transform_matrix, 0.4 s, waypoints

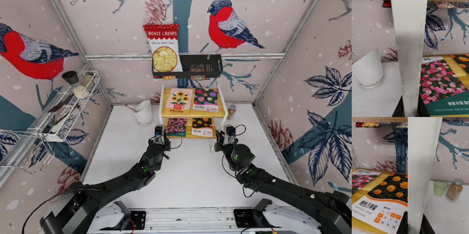R 340 -154 214, 98 20 -8, 20 -98 1, 12. L 348 125 207, 98 -15 -10, -15 -99 1, 12. Camera -52 63 796, 65 0 -76, -1 -100 0
right matrix: 0.073 0.204 0.976 0.340 0.022 -0.979 0.203 -0.154 0.997 0.007 -0.076 0.214; gripper: 0.012
left matrix: 0.101 -0.151 0.983 0.348 -0.009 -0.989 -0.151 0.125 0.995 0.007 -0.101 0.207; gripper: 0.012

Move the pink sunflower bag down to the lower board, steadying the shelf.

right matrix: 0.098 0.216 0.972 0.341 0.023 -0.976 0.214 -0.151 0.995 0.001 -0.100 0.207; gripper: 0.025
left matrix: 0.101 -0.131 0.986 0.349 -0.031 -0.991 -0.128 0.128 0.994 -0.018 -0.104 0.207; gripper: 0.025
